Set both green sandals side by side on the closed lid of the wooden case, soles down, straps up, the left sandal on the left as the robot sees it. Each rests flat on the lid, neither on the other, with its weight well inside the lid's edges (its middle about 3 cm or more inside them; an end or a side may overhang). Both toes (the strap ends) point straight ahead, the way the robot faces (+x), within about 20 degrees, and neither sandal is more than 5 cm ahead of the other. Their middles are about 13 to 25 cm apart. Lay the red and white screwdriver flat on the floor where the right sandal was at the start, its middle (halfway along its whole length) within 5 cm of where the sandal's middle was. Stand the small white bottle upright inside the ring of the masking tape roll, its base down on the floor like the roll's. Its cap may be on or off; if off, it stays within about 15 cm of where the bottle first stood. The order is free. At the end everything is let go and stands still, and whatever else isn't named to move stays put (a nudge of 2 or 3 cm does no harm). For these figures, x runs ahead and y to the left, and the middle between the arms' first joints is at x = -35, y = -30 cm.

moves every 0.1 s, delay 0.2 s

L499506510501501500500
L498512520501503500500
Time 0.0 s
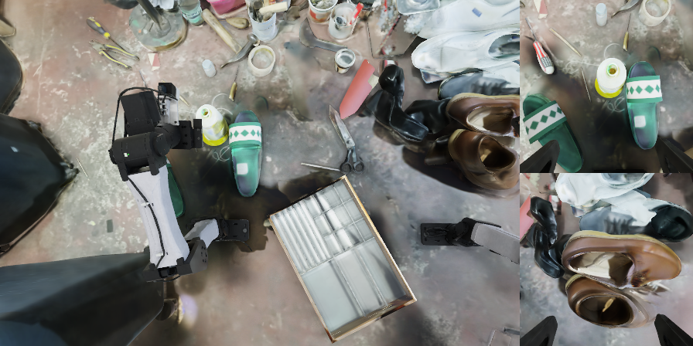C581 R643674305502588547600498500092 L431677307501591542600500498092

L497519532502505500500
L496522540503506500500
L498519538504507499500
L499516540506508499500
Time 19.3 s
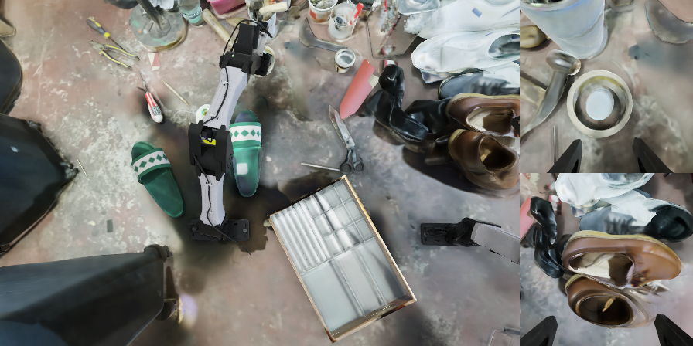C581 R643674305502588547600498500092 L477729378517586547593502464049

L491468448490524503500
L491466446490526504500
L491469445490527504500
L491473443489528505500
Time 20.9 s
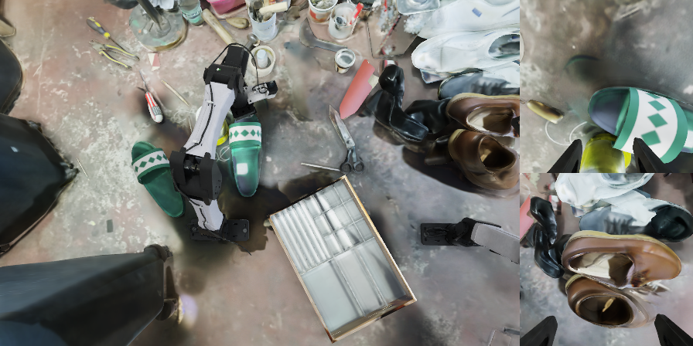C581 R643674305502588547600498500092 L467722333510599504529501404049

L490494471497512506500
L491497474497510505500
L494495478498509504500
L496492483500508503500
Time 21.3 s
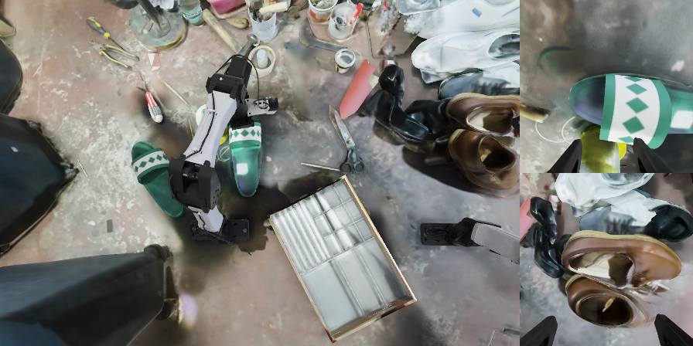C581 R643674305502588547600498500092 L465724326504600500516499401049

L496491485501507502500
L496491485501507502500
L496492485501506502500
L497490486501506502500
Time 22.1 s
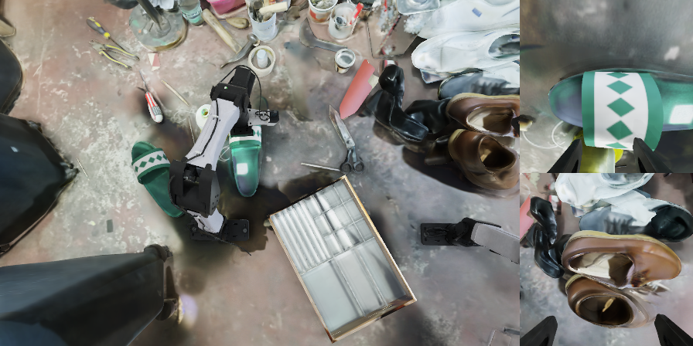C581 R643674305502588547600498500092 L464728321500600499507499400049

L497485490
L497487490
L497491490
L498497491497501501500
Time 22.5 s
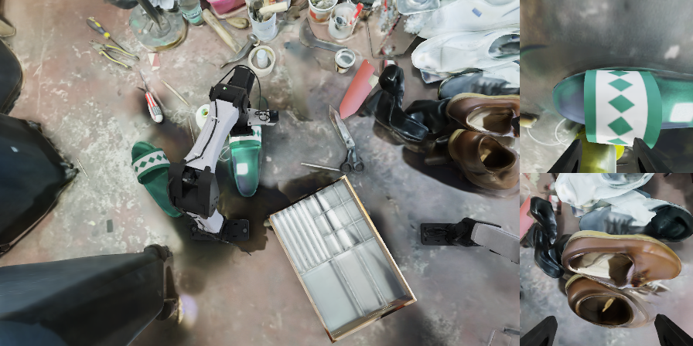C581 R643674305502588547600498500092 L464726321500600501506501400049

L499500494
L499500497
hold
hold
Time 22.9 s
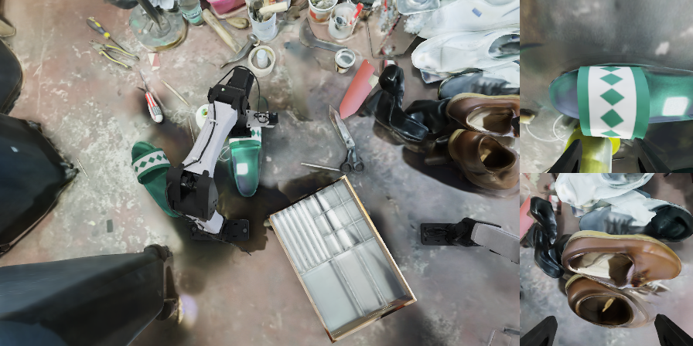C581 R643674305502588547600498500092 L464725319499600500505500400049

hold
hold
L499503500501500499540
L498505499501500499540
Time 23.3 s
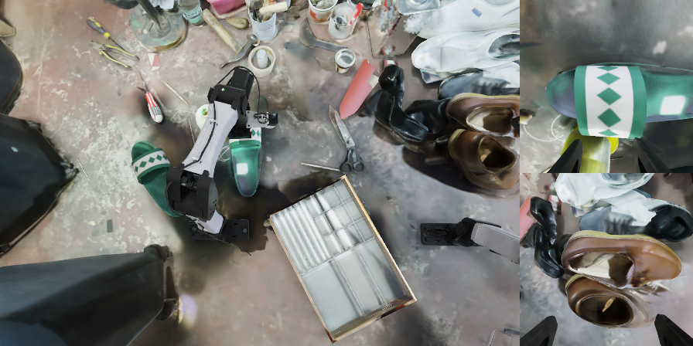C581 R643674305502588547600498500092 L464725318499600498505499400049

L498508498501500499524
L497509499
L499509502
L499510505503500499500
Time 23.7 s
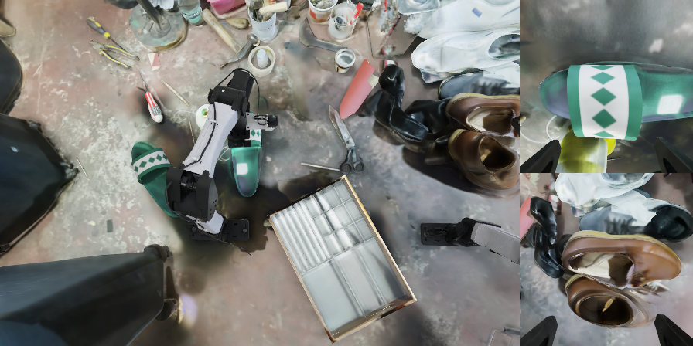C581 R643674305502588547600498500092 L463726317498600497504497400091

L501510507504500499500
L500511507504500499500
L500512507504500499500
L500511507503499499500
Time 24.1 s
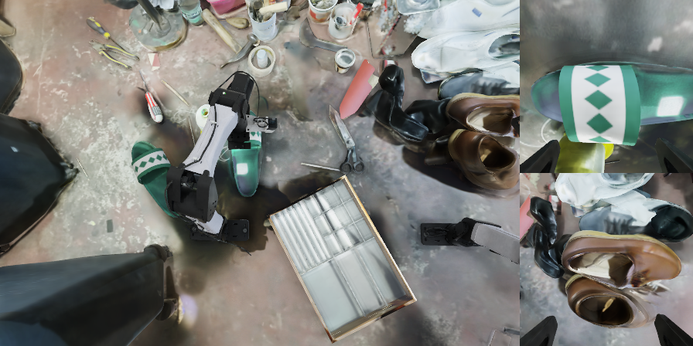C581 R643674305502588547600498500092 L463728316498600496504496400091

L501511509503499499500
L501511511503499499500
L500513512503499499500
L500515512
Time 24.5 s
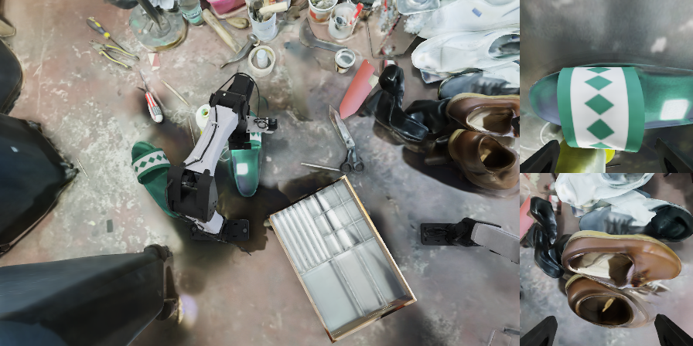C581 R643674305502588547600498500092 L463730316499600497504497400091

L500517511
L500520508
L499522506
L499523504
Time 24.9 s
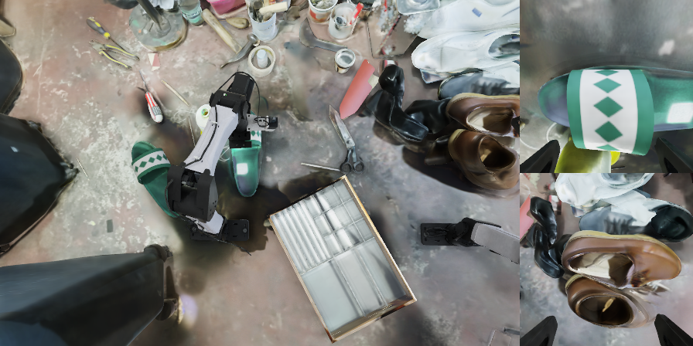C581 R643674305502588547600498500092 L463730318499600500504500400091

L499523503
L499523503
L500523503
L500522504
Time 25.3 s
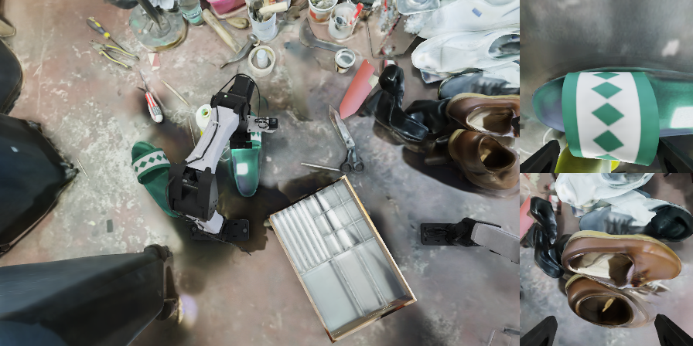C581 R643674305502588547600498500092 L463733318499600499504499400091

L500522504
L500522504
L500520504
L500517504
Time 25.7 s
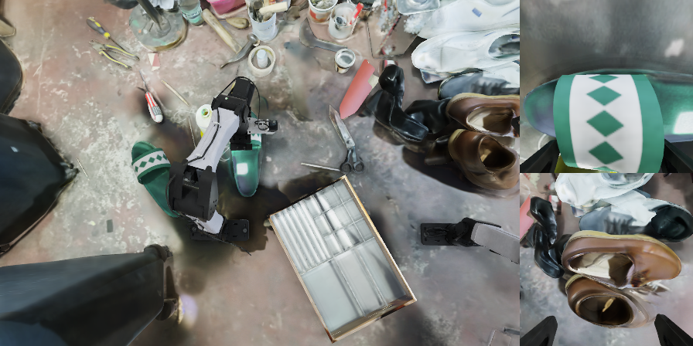C581 R643674305502588547600498500092 L463735317499600500504500400091

L499515504
L499514504
L499514503
L499514503
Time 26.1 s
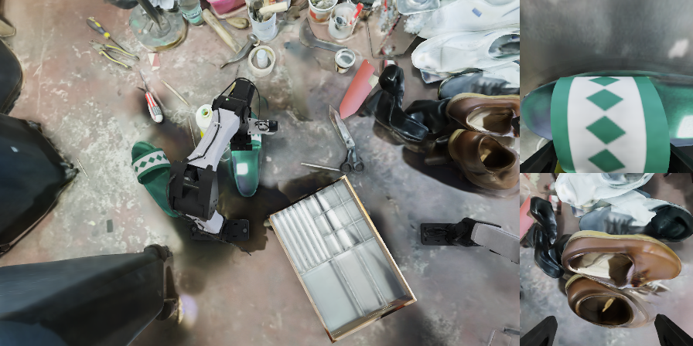C581 R643674305502588547600498500092 L463737317499600500504500400091

L500512502
L500507502
L500502503
hold
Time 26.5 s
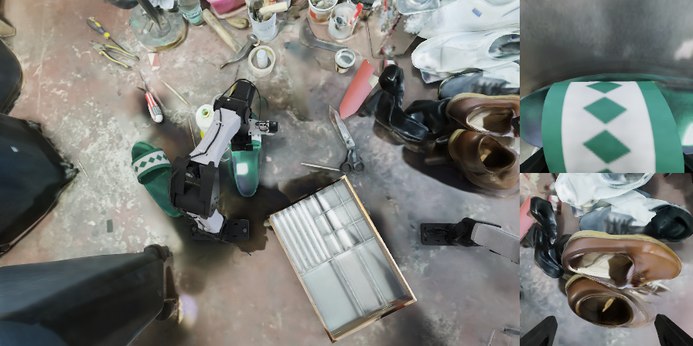C581 R643674305502588547600498500092 L463740318499600499504499400091

hold
hold
hold
L499500499499500500474
L499500499499500500474
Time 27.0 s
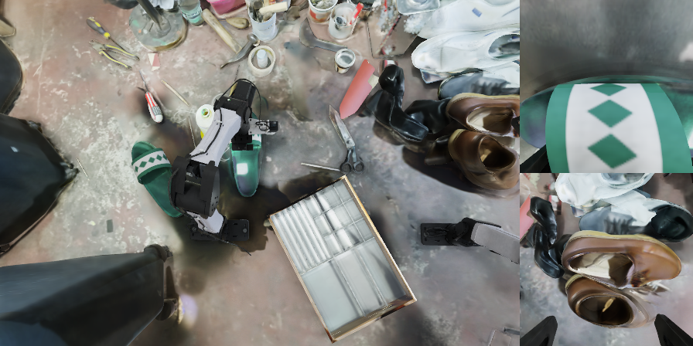C581 R643674305502588547600498500092 L463741318499600500504500400091

L499499500500500500485
L499499500500500500488
L499499500500500500488
L499499500500500500488
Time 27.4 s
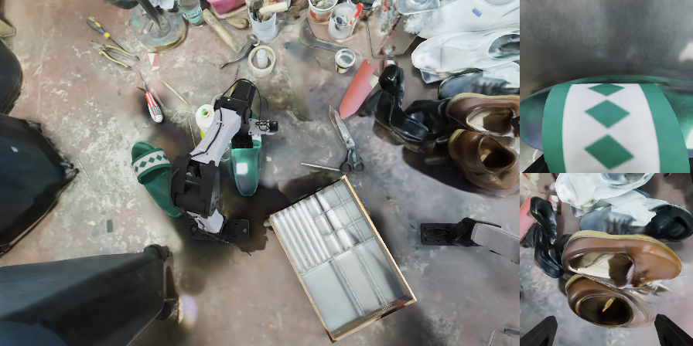C581 R643674305502588547600498500092 L463741318499600500504500400078

L501488500
L503476499
L512461495
L521448491
L535443481498500500490
L548440471
L553442461497501500490
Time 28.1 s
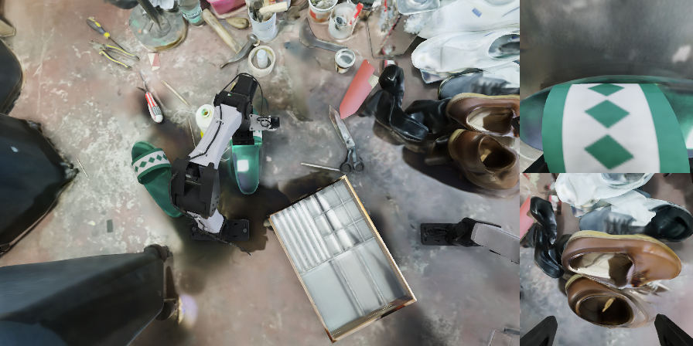C581 R643674305502588547600498500092 L466733320499600500504500400078

L551444455497499500490
L541451454497498500490
L534456457498496500490
L528460459498496499490
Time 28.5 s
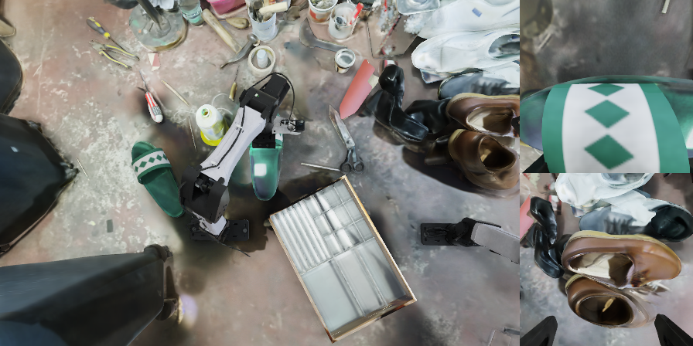C581 R643674305502588547600498500092 L484721313498600499498499400078

L519467469499496499490
L520470468500497498490
L524472466500497498490
L530471462
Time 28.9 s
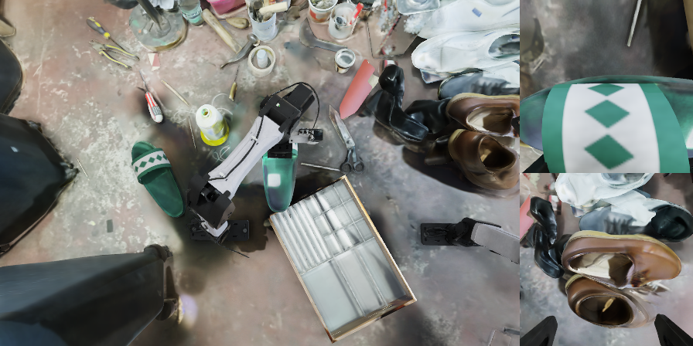C581 R643674305502588547600498500092 L494714305497600498499498400078

L524473469501498497490
L523477469500498498490
L524481467499497499490
L530481464499498498490
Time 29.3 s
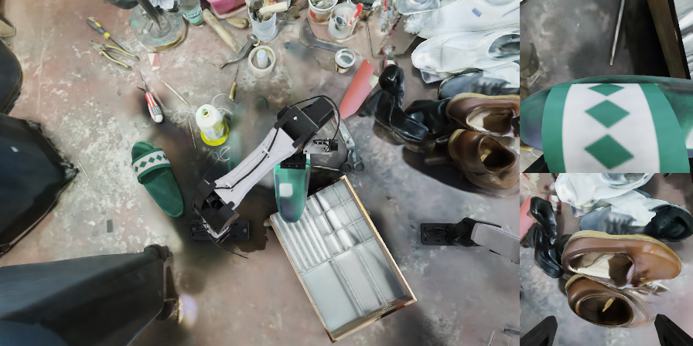C581 R643674305502588547600498500092 L503710297498600499498499400078

L525486469
L523491469
L524493468498497500490
L530492464499497499490
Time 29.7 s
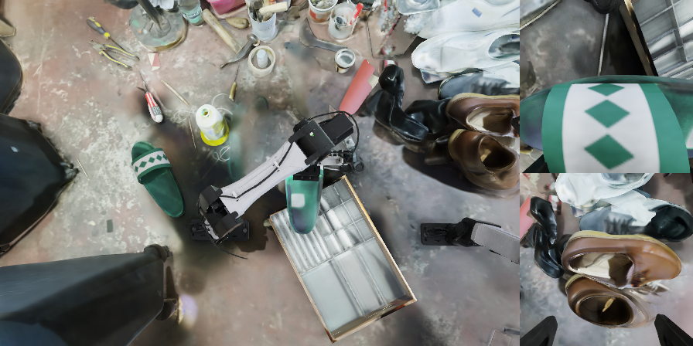C581 R643674305502588547600498500092 L511706289499600501497501400078

L525492468
L524494469
L525496470499497498490
L530498466499498498490
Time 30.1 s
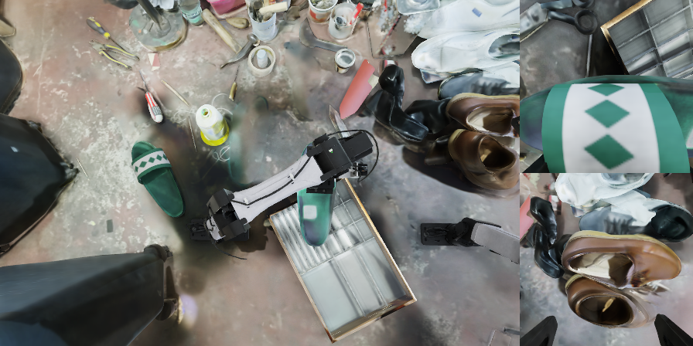C581 R643674305502588547600498500092 L520706281499600501497501400078

L524497471
L526499471
L528500472500498497490
L534503469500498497490
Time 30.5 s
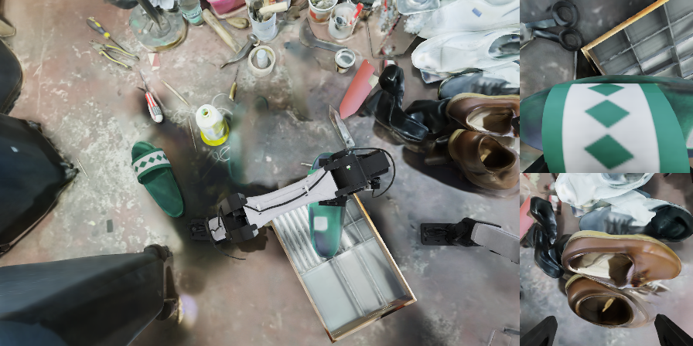C581 R643674305502588547600498500092 L528708272499600500497500400078

L528501473500498497490
L528506475500498498490
L528508479
L530510479500498498490
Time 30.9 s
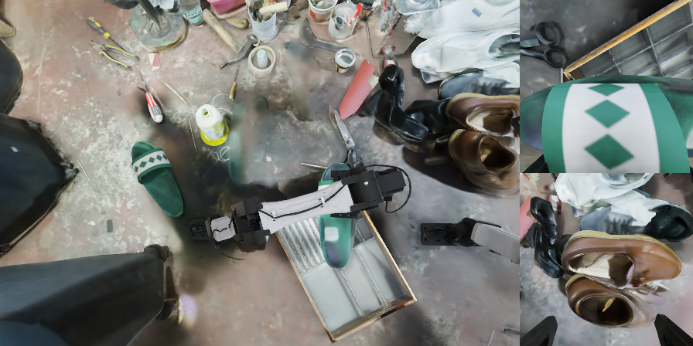C581 R643674305502588547600498500092 L535711265498600500497500400078

L527510479
L522509483
L516507488500499496490
L513506491500499496490
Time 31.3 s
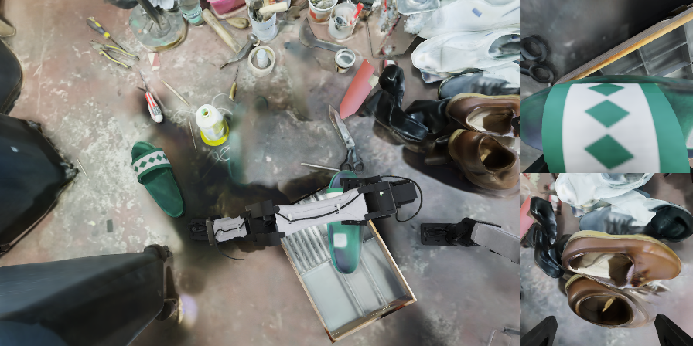C581 R643674305502588547600498500092 L542717260495600500498500400078

L511507492500500497490
L509510491
L508510490
L507509490
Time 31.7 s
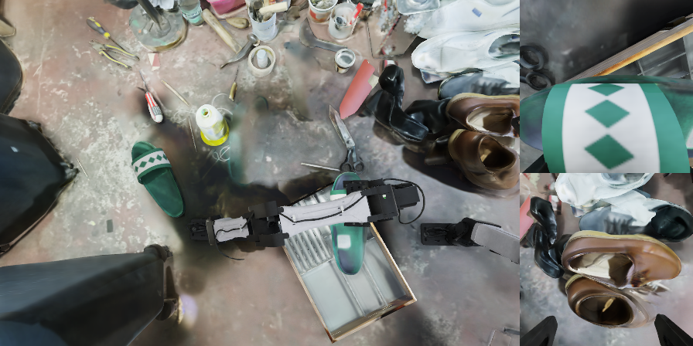C581 R643674305502588547600498500092 L545720259497600500499500400078

L506508491
L506508492
L506505492
L506501492500500497490
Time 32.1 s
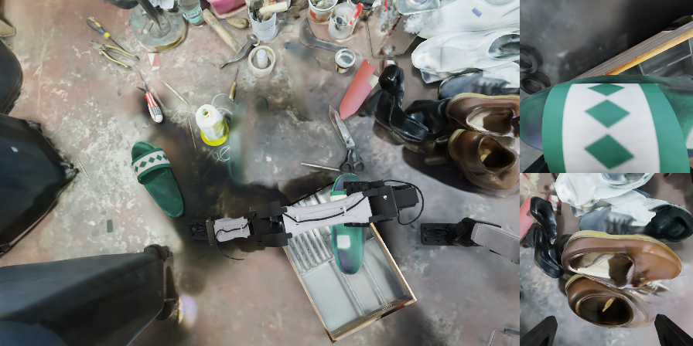C581 R643674305502588547600498500092 L545723258496600500499500400078

L506499492500500497490
L505498492
L505497492
L504497492
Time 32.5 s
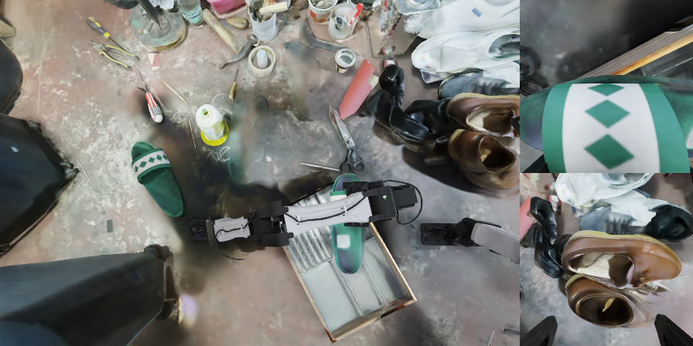C581 R643674305502588547600498500092 L546725258496600500499500400078

L504497493
L502497495
L501497498
L501497500
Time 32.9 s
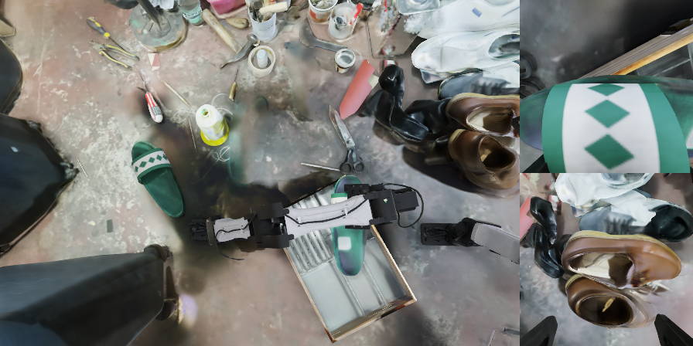C581 R643674305502588547600498500092 L547725257497600500499500400078

L500496500
L500496501
L500496500
L500496500
L500496500
L500496500
L500496500
L500496500
L500496500
L500497500
L500497500
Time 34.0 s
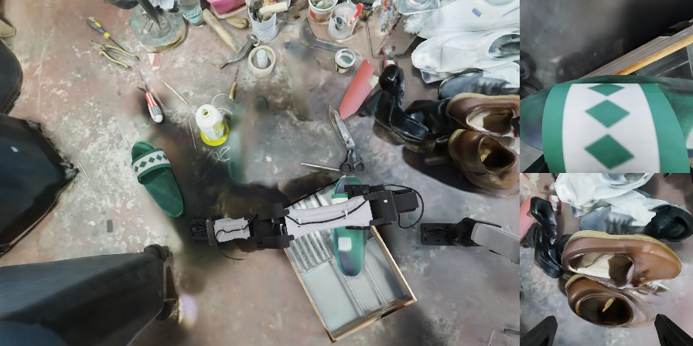C581 R643674305502588547600498500092 L547725256497600500499500400078

hold
hold
hold
hold
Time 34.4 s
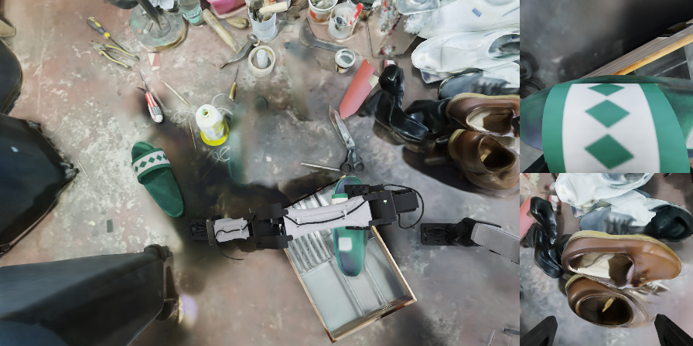C581 R643674305502588547600498500092 L547725256498600500499500400078

L500500500500500500515
L500499500500500500515
L500493500500500499512
L500488500500500498500
L499474501500500497500
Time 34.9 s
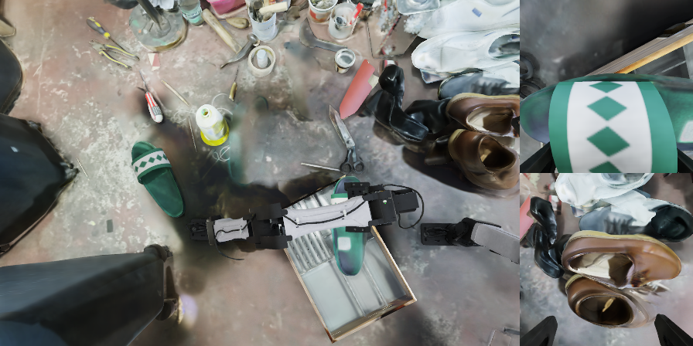C581 R643674305502588547600498500092 L547724256498600500499500400091

L497462502500499497500
L481457515499494497500
L463460527499488499500
L452473533498485501500
